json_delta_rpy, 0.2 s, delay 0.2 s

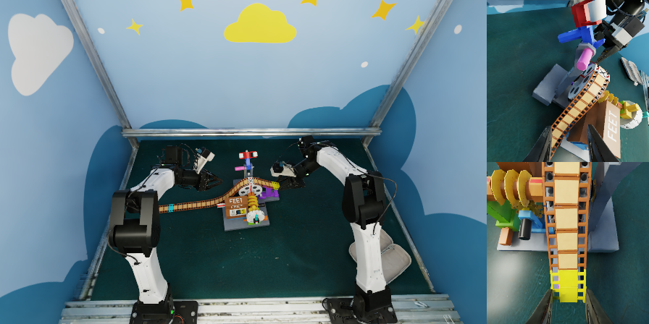R 435 -94 80, -8 65 -75, 99 14 2, 34. L 423 155 137, 24 -85 -48, -75 -47 47, 36. Camera -112 78 906, 63 -3 -78, -2 -100 2

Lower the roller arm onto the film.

{"right": {"grip": 0.00}, "left": {"position": {"x": 5.9, "y": -3.0, "z": 1.5}, "rotation": {"roll": -4.1, "pitch": 5.4, "yaw": 2.3}, "grip": 0.38}}
